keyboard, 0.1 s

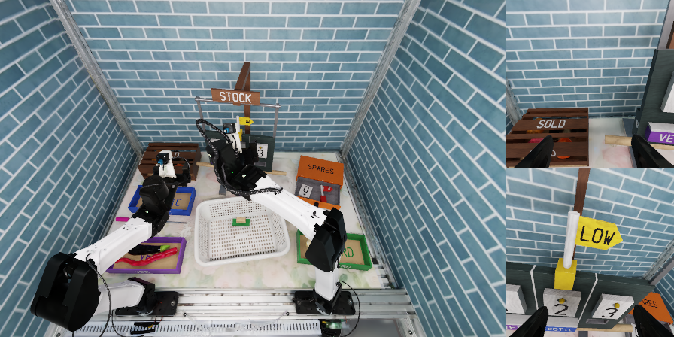R -30 517 548, 22 19 96, 96 -25 -17, 80. L -278 600 536, 3 0 100, 100 0 -3, 75. Camera 893, 0 76 64, 100 -1 0

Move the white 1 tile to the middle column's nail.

R> d5 f3 s1 k2 q1 l2 L> d13 s1 e1
